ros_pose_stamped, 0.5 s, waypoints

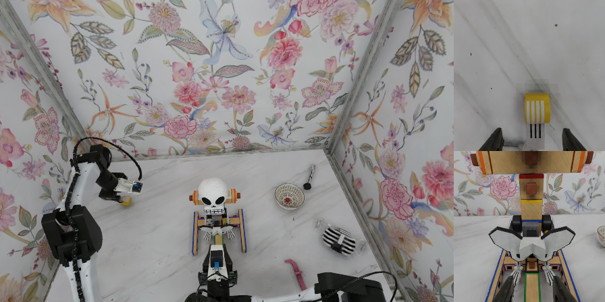R 216 -2 177, 100 -2 -9, -2 -100 -2, 35. L 496 372 80, 16 -10 -98, -97 17 -18, 55. Camera -60 -28 866, 70 -3 -72, -6 -100 -2
right_pose: {position: {x: 0.2156, y: -0.0017, z: 0.1772}, orientation: {x: -0.737, y: 0.014, z: -0.676, w: 0.001}}
right_gripper: {position: 0.0354}
left_pose: {position: {x: 0.4965, y: 0.3715, z: 0.0802}, orientation: {x: -0.639, y: 0.763, z: -0.090, w: 0.030}}
left_gripper: {position: 0.0552}

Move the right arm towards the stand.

right_pose: {position: {x: 0.2157, y: -0.0015, z: 0.1763}, orientation: {x: -0.739, y: 0.011, z: -0.674, w: -0.002}}
right_gripper: {position: 0.0342}
left_pose: {position: {x: 0.4946, y: 0.3806, z: 0.0693}, orientation: {x: -0.645, y: 0.759, z: -0.078, w: 0.034}}
left_gripper: {position: 0.0557}
